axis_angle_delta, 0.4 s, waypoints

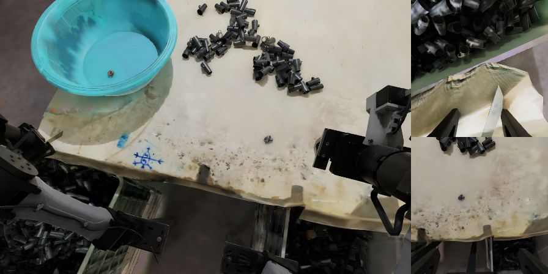R 275 -234 303, 47 -1 -89, -1 -100 1, 92. L 168 554 11, 6 6 -100, 47 88 8, 51. Camera 103 -8 700, 32 8 -94, 25 -97 0

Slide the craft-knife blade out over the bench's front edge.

right position: 0.0 0.0 0.0; gripper: 9.2
left position: -1.7 -2.4 0.0; rotation: -0.46 0.67 0.58 4.3; gripper: 5.1
